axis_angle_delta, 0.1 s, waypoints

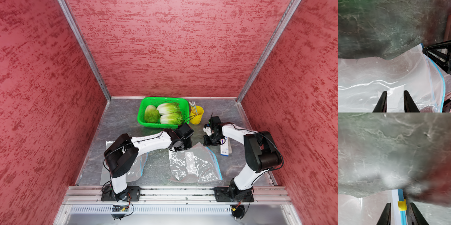R 291 -207 28, 6 22 -97, 17 -96 -21, 25. L 244 -65 96, 20 -44 -88, 0 -90 44, 23. Camera -120 49 882, 63 0 -78, 0 -100 1

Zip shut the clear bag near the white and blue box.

right position: -1.0 -0.5 -1.5; rotation: -0.42 0.81 -0.42 3.5; gripper: 2.4
left position: 0.0 0.0 -0.1; rotation: -0.76 0.59 0.27 0.5; gripper: 2.4
